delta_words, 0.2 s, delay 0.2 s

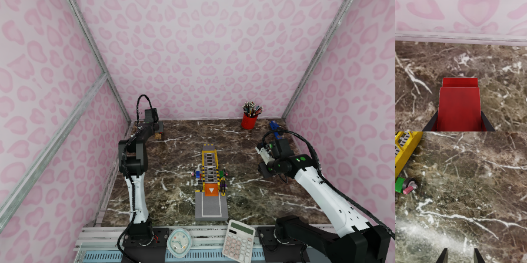R 296 713 374, -14 91 40, 94 -1 35, 28. L -278 792 727, -4 72 69, 100 0 6, 40. Camera 876, -1 76 65, 100 2 0

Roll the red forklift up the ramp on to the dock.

R tipaway 0 close 1 L right 2 up 4 tipaway 0 close 13
